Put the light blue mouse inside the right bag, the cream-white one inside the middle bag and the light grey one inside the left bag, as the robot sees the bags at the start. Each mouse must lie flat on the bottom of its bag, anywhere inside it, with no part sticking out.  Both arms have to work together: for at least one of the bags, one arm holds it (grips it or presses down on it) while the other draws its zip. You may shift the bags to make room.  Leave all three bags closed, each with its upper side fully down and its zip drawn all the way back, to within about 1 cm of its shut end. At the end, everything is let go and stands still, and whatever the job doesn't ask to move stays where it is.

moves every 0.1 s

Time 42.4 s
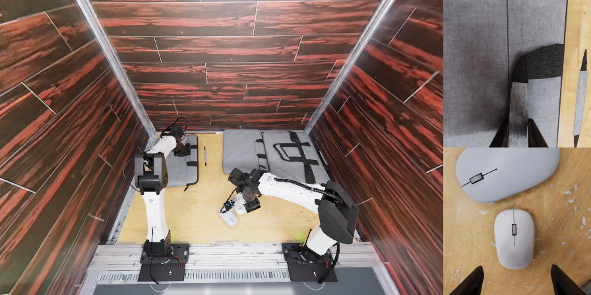C551 R532683311500600500460500592075 L448690390515594532598481510018

L502503497
L502503497
L502503496
L502503497
R499511498 L502503497
R499519497 L502504496
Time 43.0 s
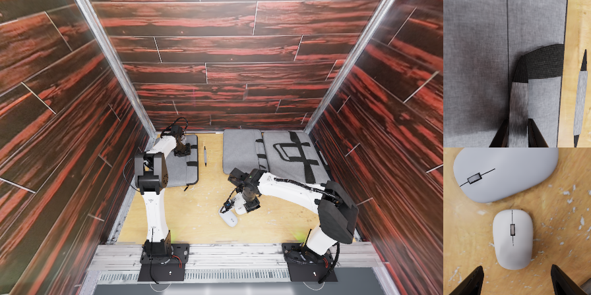C551 R531684311499600501459499591075 L448690390515594532598481510018

R499524496 L502503497
R501525495 L502503496
R501521497 L502503496
R501517498 L502503497
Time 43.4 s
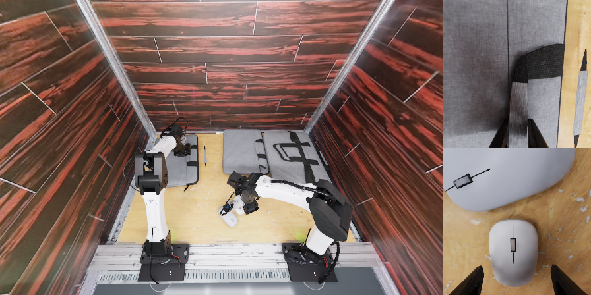C551 R531690311500600500459500591075 L448690390515594532598481510018

R502512498 L502503497
R502511497 L502503497
R503512497 L502503497
R504513496 L502503497
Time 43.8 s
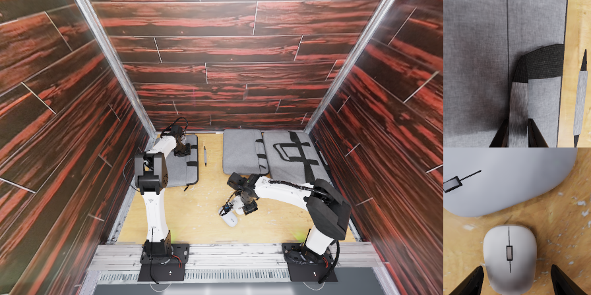C551 R530693311499600501459499591075 L448690390515594532598481510018

R504515496 L502503497
R504513496 L502503497
R504510496 L502503496
R504507496 L502504496
